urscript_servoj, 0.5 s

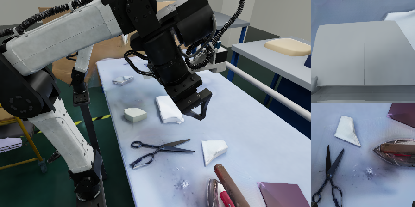R joints -13 78 99 -83 -5 -11, 283 -348 305, 48 -1 -88, -1 -100 1, 94. L joints -19 114 103 -68 3 16, 401 153 130, 16 -11 -98, -57 -82 0, 81. Camera 81 -664 570, 28 76 -59, 94 -34 0
servoj([-0.2216, 1.3629, 1.7245, -1.4465, -0.0940, -0.1889]) # right
rq_move(0) # right
servoj([-0.3269, 1.9944, 1.7927, -1.1789, 0.0532, 0.2707]) # left
rq_move(35) # left

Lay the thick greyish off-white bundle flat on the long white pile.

servoj([-0.4696, 2.2370, 2.1723, -1.3965, 0.2346, 0.8587]) # left
rq_move(49) # left
